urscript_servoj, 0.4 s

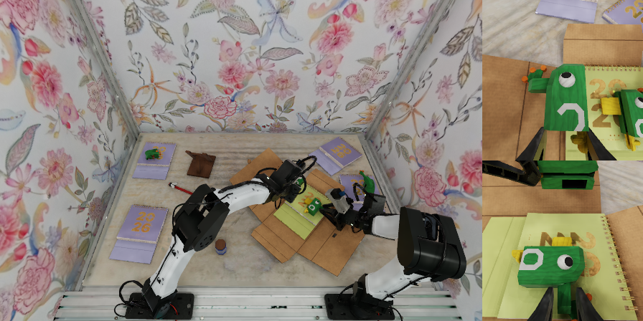R joints -15 92 27 13 -48 -44, 321 -259 37, 58 62 -52, 72 -69 -1, 21. L joints -49 127 97 -17 -4 -6, 387 -133 86, 50 -47 -73, -68 -73 1, 35. Camera -136 65 878, 64 -1 -77, 0 -100 1
servoj([-0.2591, 1.6123, 0.4648, 0.2311, -0.8443, -0.7611]) # right
rq_move(196) # right
servoj([-0.8584, 2.2082, 1.6892, -0.3011, -0.0709, -0.0969]) # left
rq_move(158) # left

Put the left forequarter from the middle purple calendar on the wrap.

rq_move(197) # right
servoj([-0.8946, 2.2714, 1.6973, -0.2604, -0.0847, -0.1053]) # left
rq_move(255) # left
